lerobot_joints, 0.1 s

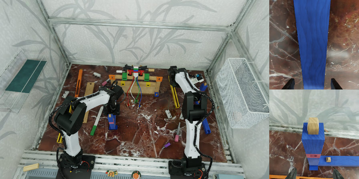R joints 9 131 113 -74 60 94, 453 -382 135, 10 -85 -51, -99 -12 0, 49. L joints -29 106 71 -52 0 -34, 289 139 27, 2 -1 -100, 9 -100 1, 50. Camera -155 -23 967, 57 3 -82, 6 -100 0
{"right_j1.pos": 8.6, "right_j2.pos": 131.0, "right_j3.pos": 112.9, "right_j4.pos": -74.3, "right_j5.pos": 59.7, "right_j6.pos": 93.6, "right_grip.pos": 54, "left_j1.pos": -29.0, "left_j2.pos": 106.0, "left_j3.pos": 70.7, "left_j4.pos": -51.6, "left_j5.pos": 0.0, "left_j6.pos": -34.5, "left_grip.pos": 54}

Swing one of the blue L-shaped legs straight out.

{"right_j1.pos": 8.6, "right_j2.pos": 131.0, "right_j3.pos": 112.9, "right_j4.pos": -74.3, "right_j5.pos": 59.7, "right_j6.pos": 93.6, "right_grip.pos": 55, "left_j1.pos": -29.1, "left_j2.pos": 108.0, "left_j3.pos": 70.4, "left_j4.pos": -49.9, "left_j5.pos": -0.1, "left_j6.pos": -35.1, "left_grip.pos": 55}
